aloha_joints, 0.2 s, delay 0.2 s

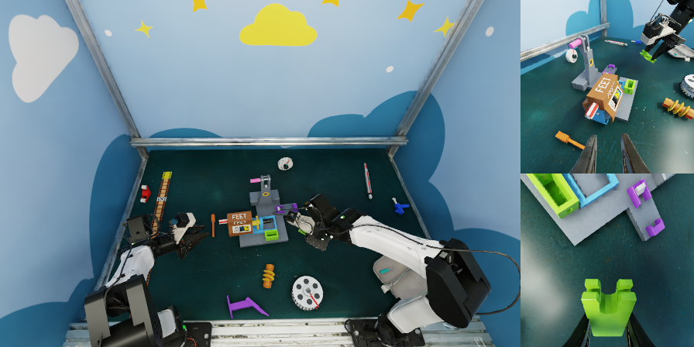R joints 41 87 55 -34 9 -29, 287 -120 90, 39 11 -91, 84 -45 30, 33. L joints 22 74 31 -17 71 62, 270 239 145, 48 -83 -28, -87 -50 -1, 23. Camera -112 78 906, 63 -3 -78, -2 -100 2
[0.378, 1.292, 0.536, -0.292, 1.235, 1.076, 0.26, 0.719, 1.525, 0.954, -0.593, 0.148, -0.508, 0.37]

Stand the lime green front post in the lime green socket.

[0.378, 1.292, 0.536, -0.292, 1.235, 1.076, 0.26, 0.874, 1.446, 0.840, -0.216, 0.308, -0.128, 0.00]
